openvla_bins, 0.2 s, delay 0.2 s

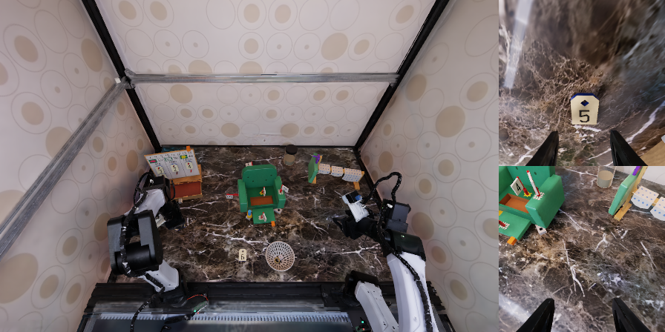R 338 184 767, -35 -8 93, 88 -37 30, 55. L -299 236 894, 8 59 80, -48 -68 55, 52. Camera 884, 1 -64 -77

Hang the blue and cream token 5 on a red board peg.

128 128 128 128 128 128 147 128 131 131 128 128 128 139
